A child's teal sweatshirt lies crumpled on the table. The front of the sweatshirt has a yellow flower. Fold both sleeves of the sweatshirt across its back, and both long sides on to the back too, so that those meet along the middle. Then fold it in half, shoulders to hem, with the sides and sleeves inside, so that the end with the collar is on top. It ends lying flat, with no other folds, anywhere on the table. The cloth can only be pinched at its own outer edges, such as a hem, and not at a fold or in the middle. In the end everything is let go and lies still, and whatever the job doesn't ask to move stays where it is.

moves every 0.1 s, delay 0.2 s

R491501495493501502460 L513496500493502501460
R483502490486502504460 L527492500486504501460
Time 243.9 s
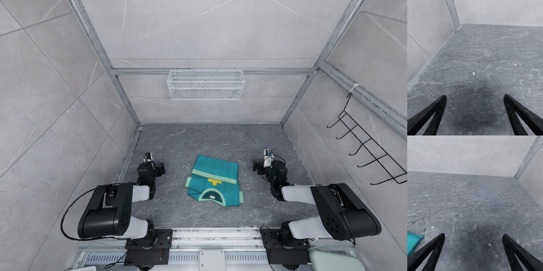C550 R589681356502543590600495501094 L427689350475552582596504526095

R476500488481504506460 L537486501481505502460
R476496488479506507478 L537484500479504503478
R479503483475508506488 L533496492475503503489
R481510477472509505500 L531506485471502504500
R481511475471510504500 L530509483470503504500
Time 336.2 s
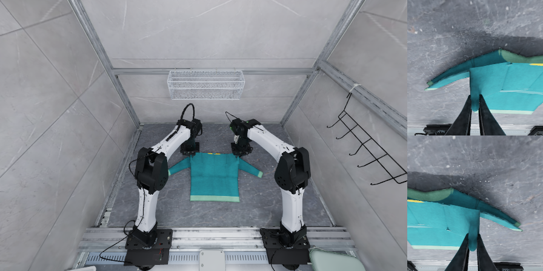C550 R552675359498600500600502503011 L486676357500600501600500504012

R504512483 L495514483497501501490
R503518471 L496520470497501501490
R503512473 L497514473
R494506483505500502490 L504507483504500498490
R491506490508500503490 L509507491507499497490
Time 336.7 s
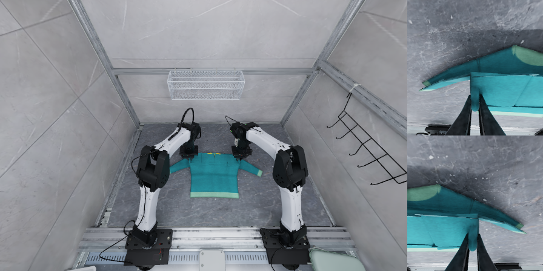C550 R555684352502600491600499504011 L482685350496600492600505503012

R492511489506501502490 L507512489505498497490
R493508495505501501490 L507509495504499498490
R491506501505501502490 L508507500504499497490
R491505503505501502490 L509506503505498497490
R492506500504501501490 L508507500504498498490
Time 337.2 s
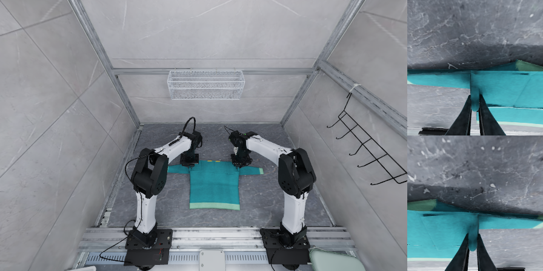C550 R553689346501600495600500505011 L484690345497600495600504503012

R492505499504501501490 L508506499503499498490
R493503500504501501490 L507503500503499498490
R494502501503501501490 L506502501502499498490
R494501501503501501490 L506502501
R494502500503501501490 L506503500
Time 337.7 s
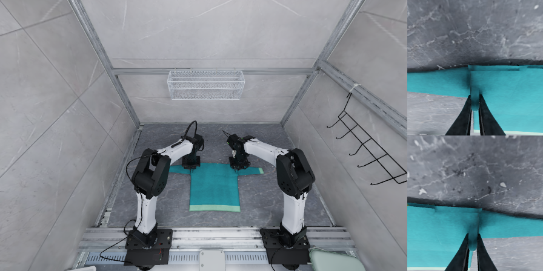C550 R551694345500600496600500504011 L486694343497600497600503504012

R495502499 L505504499
R496500500 L504503499
R496498501 L503501500
R496498501 L502500500
R497497500 L502499500
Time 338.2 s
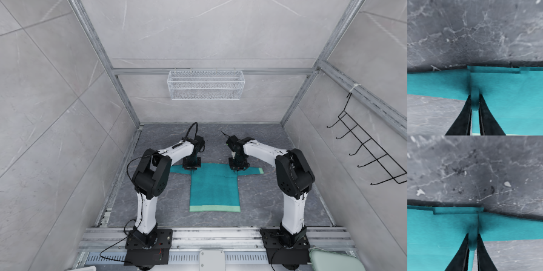C550 R551695344500600497600500503011 L487695343497600497600503504012

R497497500 L502499500
R497498500 L502499500
R497498500 L502499500
R499498500
R500498500
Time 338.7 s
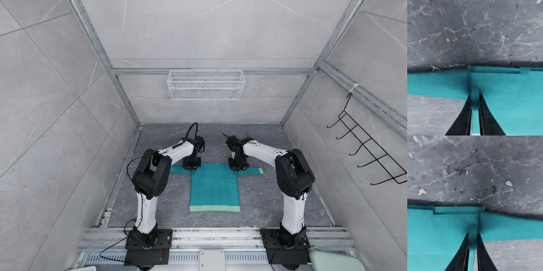C550 R550695344500600497600500504011 L487695343497600497600503504012

hold
hold
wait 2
R500496516 L501496514
R500493530 L500493529
R500494531 L501493530
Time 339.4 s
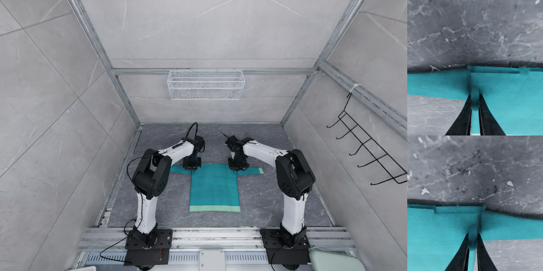C550 R550694344500600498600500504011 L487695343498600497600502504012

R504498530 L497495531
R508500525496499498490 L492497527497501501490
R512488518495498498490 L487485519496501502490
R518477509496498498490 L481475510496501502490
R518470492493498498490 L481468493493501502490
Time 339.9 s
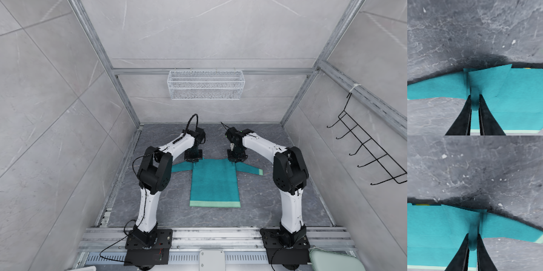C550 R548688356498600502600502503011 L489689354500600501600500505012

R516467481490498498490 L483465482491502502490
R510463472489498499490 L488463472489502502490
R508461466489499500490 L490460466489501501490
R506468458488499500490 L492466459489501501490
R506477453487499500490 L494473453488501501490
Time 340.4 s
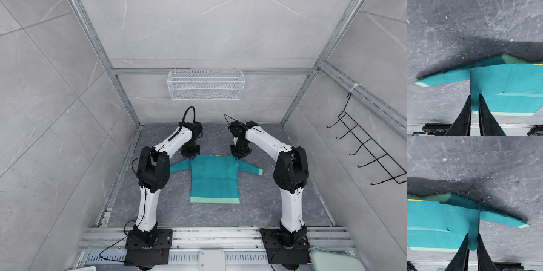C550 R552677354499600495600501503011 L486679352499600494600501505012

R504487463490499499490 L495484462490501501490
R503497462488500499490 L496495461488500501490
R502503465487500499490 L496502464488499501490
R503505465487501499490 L495503465488499501490
R502502474490501499490 L497499475491499501490
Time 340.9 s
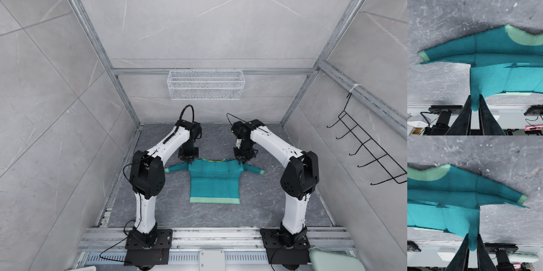C550 R554670340499599484600501504011 L484671338500598482600501504012

R501501478492501500490 L498498479492500501490
R501501480492501500490 L497499481493500501490
R502503479492500499490 L496501479492500501490
R501503481492500499490 L496500480492499502490
R502502482492500499490 L497499482493499501490
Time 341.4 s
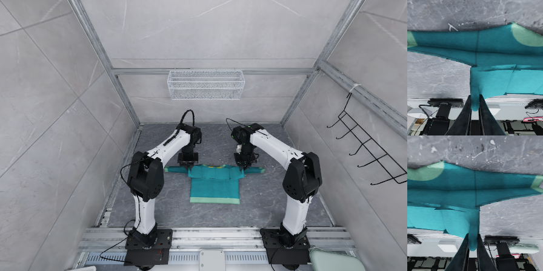C550 R554671333500597476600501504011 L484673331499597475600502503012

R502501483493501500490 L496499483493499501490
R503501483493501500490 L496499483493500501490
R502500483493501499490 L496498484494500502490
R501500486494500499490 L496498486494500502490
R501500489494500499490 L496497488495500502490
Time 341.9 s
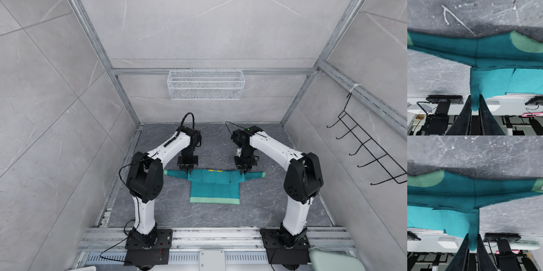C550 R554673329499596471600502504011 L484674327500596470600501504012

R502500490494500499490 L496497490496500502490
R503499491495500499490 L496497491496500502490
R503499492495500499490 L496496491496500502490
R503499492495500499490 L496496492496499502490
R503500493496500499490 L496497493497499501490
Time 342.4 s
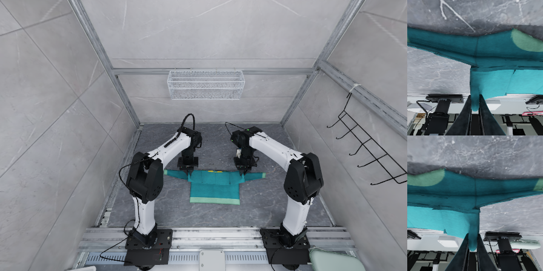C550 R553673328499595470600502504011 L484674326499595469600502503012

R502500495497500499490 L497497496
R502501497 L498498498
R501501499 L498500499
hold
hold
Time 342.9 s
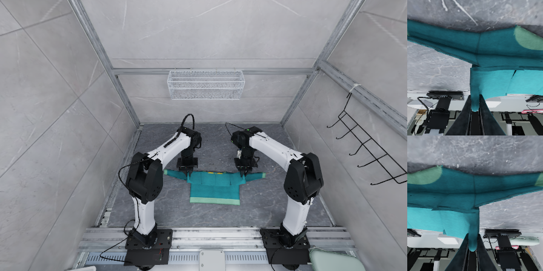C550 R554672326500594467600501504011 L484673324499594467600503504012

R500502501
R500502501
R500502501
R500502501
hold
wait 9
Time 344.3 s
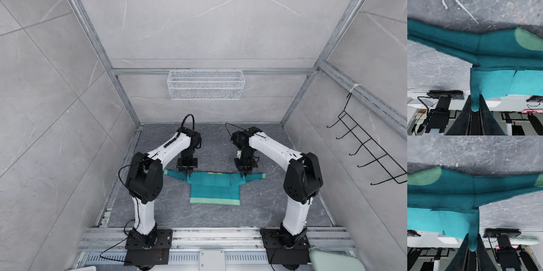C550 R554672326500594467600501504011 L484673324498594466600503504012

R500489498504501503490 L501489499504500497490
R500479496508501506490 L501478496508500495490
R499468494512501508490 L501469494512499493490
R498458494516502511490 L501465494514499492490
R498466497513501509490 L501478497509498494490
R498480498508501505490 L502492500504499497490
R498493500504501502490 L503503503
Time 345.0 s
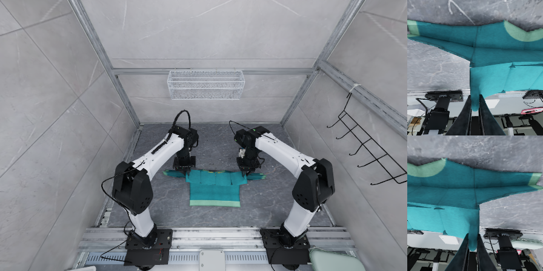C550 R554665324494597475600507503011 L483663322506598479600495504012

R498497501 L503506503
R498497501 L503506503
R498497501 L503506503
R499497500 L502506503
R499496500 L502505502
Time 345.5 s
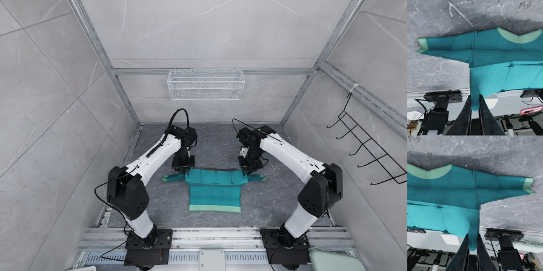C550 R554663324492597479600509503011 L483661321508598481600493504012

R499496500 L502504501
R499496500
R499497500
hold
hold
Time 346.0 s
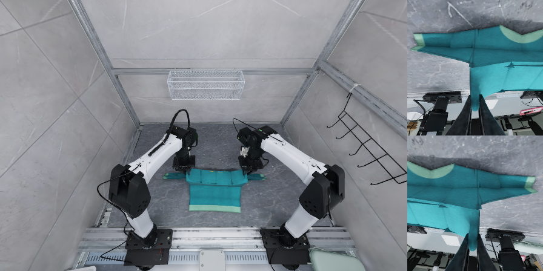C550 R554662324491598481599510503011 L484662322508598480600493505012

hold
hold
hold
hold
hold
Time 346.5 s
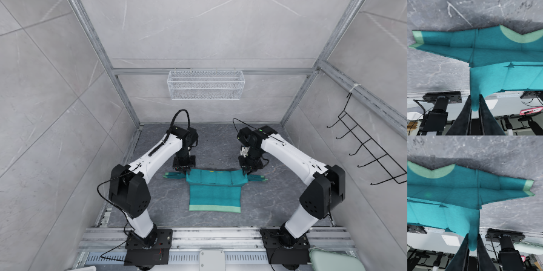C550 R554662324491598481599510503011 L484662322508598480600493505012

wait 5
R500504488496499496490 L499503489497500504490
R501508476493499492490 L499507477493501508490
R502515469489499491490 L498515469490501509490
R505521466487500491490 L495521464487501509490
R507524473488501493490 L492525471488499507490
R506524480490501496490 L493524479490499505490
R503523486492501498490 L496522485492499502490
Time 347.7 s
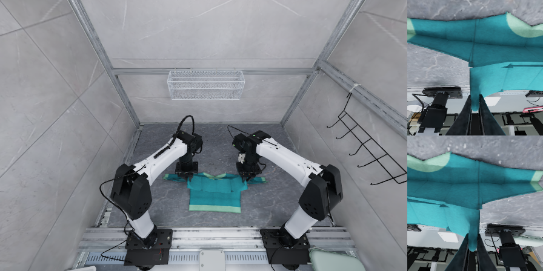C550 R553666315497596472600504505011 L485666314501596472600499503012

R501517492495501499490 L498515491495499501490
R500516495496501499490 L499514494497499500490
R500516497496501499490 L499513496498500500490
R501517496496501499490 L498514495
R501518496496501498490 L498513496497500501490
